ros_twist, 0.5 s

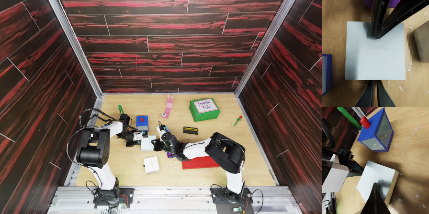R 283 110 49, 48 72 -50, 38 -69 -62, 0. L 289 196 17, -1 -50 -87, -100 0 1, 9. Camera -123 50 883, 64 1 -77, 0 -100 -1

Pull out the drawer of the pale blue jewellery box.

right_twist: {linear: {x: -0.012, y: -0.021, z: -0.043}, angular: {x: -0.14, y: 0.09, z: -0.02}}
right_gripper: {position: 0.000}
left_twist: {linear: {x: -0.002, y: 0.033, z: 0.000}, angular: {x: 0.00, y: 0.00, z: 0.00}}
left_gripper: {position: 0.005}
